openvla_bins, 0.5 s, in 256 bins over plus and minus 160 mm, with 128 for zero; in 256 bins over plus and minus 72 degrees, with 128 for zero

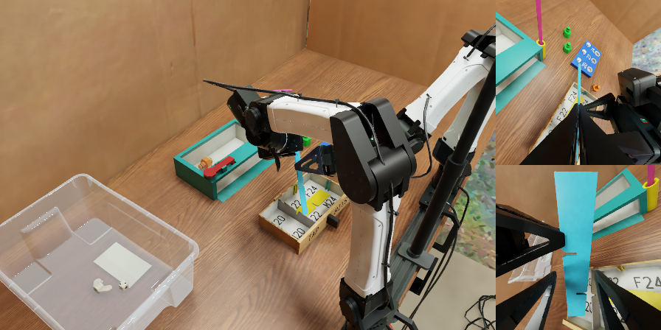R 134 5 956, -88 19 44, 46 9 88, 54. L 107 -44 950, 45 11 89, 89 -18 -42, 2. Camera 779, 0 -75 -66

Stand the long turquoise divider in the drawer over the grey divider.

148 124 121 128 127 128 153 128 128 128 128 128 128 0
